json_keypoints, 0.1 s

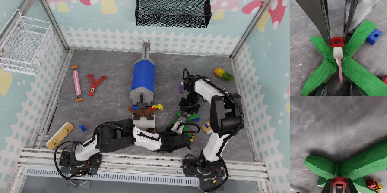R 261 -217 41, -26 13 -96, -39 -92 -1, 19. L 197 -187 15, 73 -38 -57, -46 -89 0, 31. Camera -145 -12 944, 49 2 -87, 6 -100 1
{"right": {"points": [292.6, -232.1, 156.0, 269.0, -199.1, 41.4, 253.7, -235.0, 40.8]}, "left": {"points": [109.2, -141.8, 83.0, 185.6, -209.7, 15.1, 208.8, -164.4, 14.9]}}

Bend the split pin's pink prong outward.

{"right": {"points": [284.2, -228.7, 156.9, 256.5, -204.8, 42.1, 248.5, -223.1, 42.0]}, "left": {"points": [109.3, -141.9, 83.0, 185.7, -209.6, 15.2, 208.6, -164.8, 15.0]}}
